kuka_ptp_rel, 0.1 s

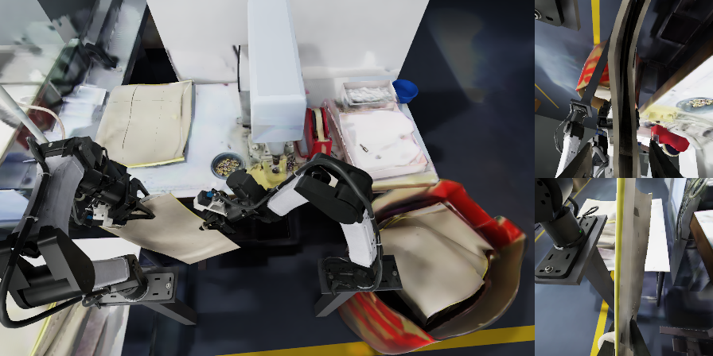R joints 57 114 48 32 -40 -12, 155 130 58, -19 89 -41, 98 13 -17, 9. L joints 12 71 60 -90 34 -91, 159 245 175, -5 -58 -81, 95 21 -21, 45. Camera -193 -36 878, 52 -3 -85, -5 -100 0

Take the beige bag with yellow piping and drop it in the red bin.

R: PTP_REL {A1 -0.42, A2 -0.75, A3 -0.46, A4 -0.42, A5 -0.34, A6 -0.59}
R: GRIP(0.0)
L: PTP_REL {A1 2.67, A2 -0.62, A3 2.92, A4 -2.58, A5 -0.99, A6 3.55}
L: GRIP(45.6)
